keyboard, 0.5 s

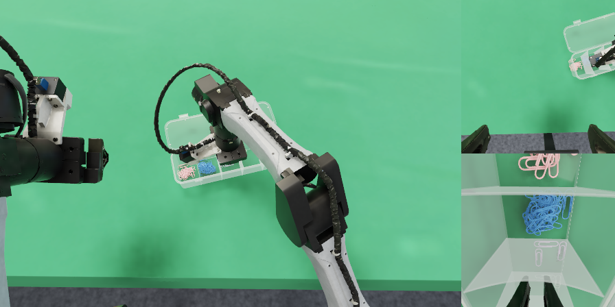R -4 733 343, 2 100 -2, -26 3 96, 16. L -254 479 226, 1 89 46, 100 0 -3, 93. Camera 779, 0 90 44, 100 0 0

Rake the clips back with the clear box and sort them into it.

R> d25 r80 s38 i2 j1 z29
